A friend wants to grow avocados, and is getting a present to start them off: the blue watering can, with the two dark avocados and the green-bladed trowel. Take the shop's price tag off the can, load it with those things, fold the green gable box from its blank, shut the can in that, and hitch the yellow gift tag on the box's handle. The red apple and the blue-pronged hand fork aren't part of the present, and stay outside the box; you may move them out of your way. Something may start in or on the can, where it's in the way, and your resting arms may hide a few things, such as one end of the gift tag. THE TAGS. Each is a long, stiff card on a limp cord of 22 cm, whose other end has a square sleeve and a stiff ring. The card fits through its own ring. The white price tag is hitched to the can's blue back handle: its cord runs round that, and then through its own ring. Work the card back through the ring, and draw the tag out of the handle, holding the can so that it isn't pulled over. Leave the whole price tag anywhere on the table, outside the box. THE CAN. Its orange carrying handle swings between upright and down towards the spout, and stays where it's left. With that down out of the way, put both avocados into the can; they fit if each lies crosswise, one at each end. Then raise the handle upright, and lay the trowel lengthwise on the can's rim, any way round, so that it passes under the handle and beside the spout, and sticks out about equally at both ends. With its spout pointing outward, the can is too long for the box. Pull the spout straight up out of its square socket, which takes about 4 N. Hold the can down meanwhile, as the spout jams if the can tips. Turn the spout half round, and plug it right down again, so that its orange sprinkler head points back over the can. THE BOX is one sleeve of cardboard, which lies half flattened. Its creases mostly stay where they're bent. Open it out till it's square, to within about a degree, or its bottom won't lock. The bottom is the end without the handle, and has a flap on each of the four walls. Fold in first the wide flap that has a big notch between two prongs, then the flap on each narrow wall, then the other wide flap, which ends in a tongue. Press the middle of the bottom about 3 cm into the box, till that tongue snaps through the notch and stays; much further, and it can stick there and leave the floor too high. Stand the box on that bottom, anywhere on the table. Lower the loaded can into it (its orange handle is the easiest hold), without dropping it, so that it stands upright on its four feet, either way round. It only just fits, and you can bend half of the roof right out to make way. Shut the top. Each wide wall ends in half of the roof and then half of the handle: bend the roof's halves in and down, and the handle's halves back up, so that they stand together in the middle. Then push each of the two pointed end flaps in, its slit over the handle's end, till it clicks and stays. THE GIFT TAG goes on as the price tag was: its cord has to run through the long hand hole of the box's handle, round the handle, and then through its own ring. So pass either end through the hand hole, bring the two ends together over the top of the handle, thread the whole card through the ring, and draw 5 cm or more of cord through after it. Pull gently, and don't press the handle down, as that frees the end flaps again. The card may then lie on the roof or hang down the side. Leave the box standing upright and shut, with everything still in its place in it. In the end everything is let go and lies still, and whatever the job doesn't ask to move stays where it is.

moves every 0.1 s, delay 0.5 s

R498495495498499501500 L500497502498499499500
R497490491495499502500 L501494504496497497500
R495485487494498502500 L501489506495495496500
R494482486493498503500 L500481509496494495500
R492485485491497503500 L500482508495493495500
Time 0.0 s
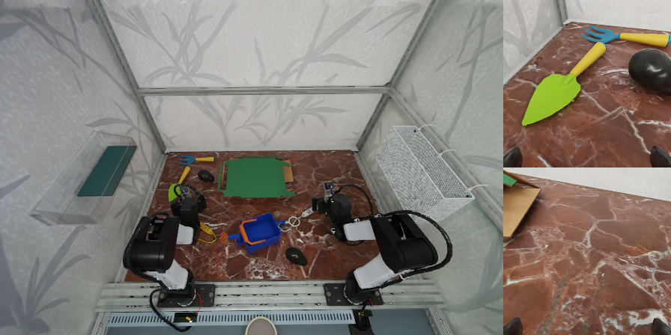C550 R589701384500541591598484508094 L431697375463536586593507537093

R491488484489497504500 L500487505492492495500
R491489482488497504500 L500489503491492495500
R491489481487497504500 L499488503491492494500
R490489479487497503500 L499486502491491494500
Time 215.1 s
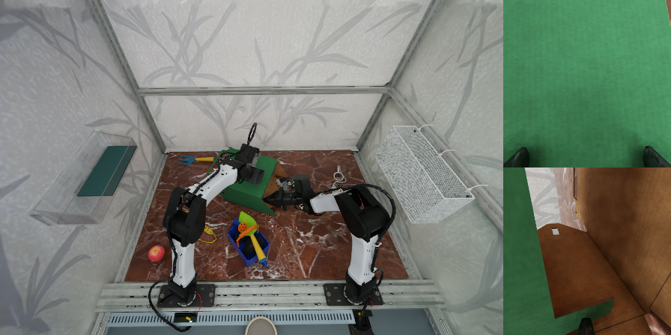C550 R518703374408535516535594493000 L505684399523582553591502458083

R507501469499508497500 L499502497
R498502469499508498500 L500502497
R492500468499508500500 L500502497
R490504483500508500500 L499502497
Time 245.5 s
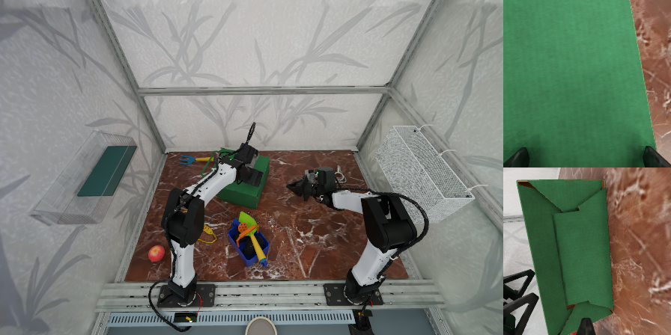C550 R546695390423543547538590478000 L504684395521585548591501458083

R509497496504499493500 L500489503
R518493493509499487500 L500480502
R526489491513499482500 L500472501501500500500
R529490490514498479500 L501463501
R529495489514498477500 L496460500503498496460
R529499488513497476500 L491464495503496493460
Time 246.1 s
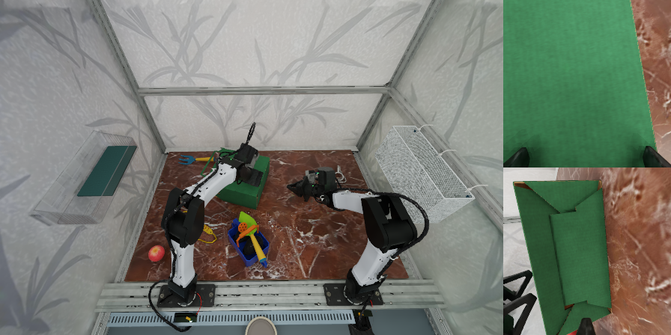C550 R547696389424544547538590478000 L503684395521585548591501458083

R530502487512496476500 L482471489504493489464
R531501488512496476500 L477468486507491485486
R532501487512495476500 L471465488510488481492
R532501486512494476500 L473461494514486478500
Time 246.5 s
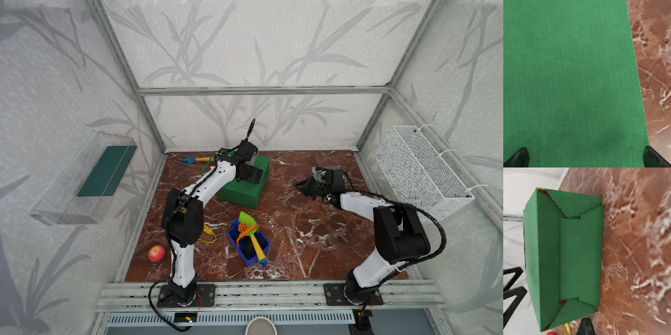C550 R554690388431548554552585491000 L503679395520586547591501458075

R532501486512492476500 L475461496515486476500
R533502486512491476500 L476463496516486475500
R533503485511489476500 L475463497516486474500
R533504485510488476500 L475463497517485474500
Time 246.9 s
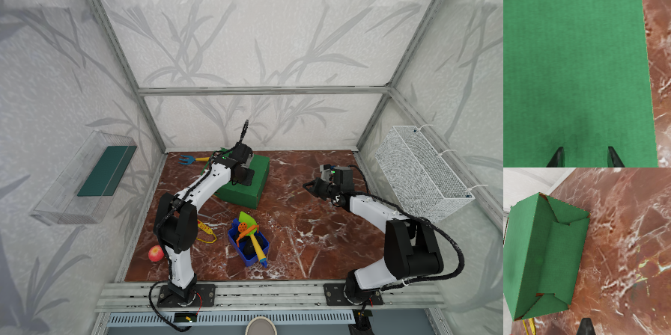C550 R564686384441554560570572504000 L497679389521587546594496465031

R532504484510487477500 L477463499517486473500
R531505483510486477500 L479464500516487473500
R529504482509485478500 L480467503515489472500
R527503483509484479500 L482470504514490472500
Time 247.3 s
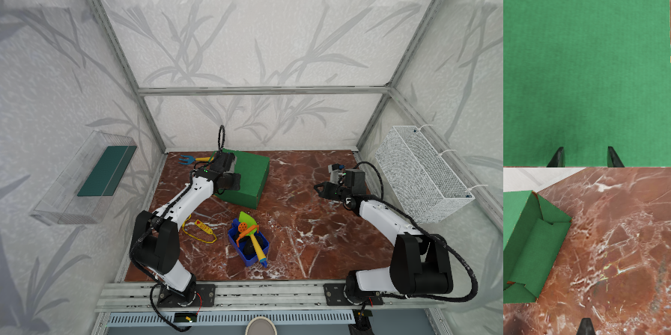C550 R575684381450557565583552517000 L485678382526580554596482481031

R526502483509484479500 L485474505513492472500
R525501483509483480500 L487474506513493472500
R513502487506486486500 L489475508513495471500
R501504492503489493500 L489474509513496471500
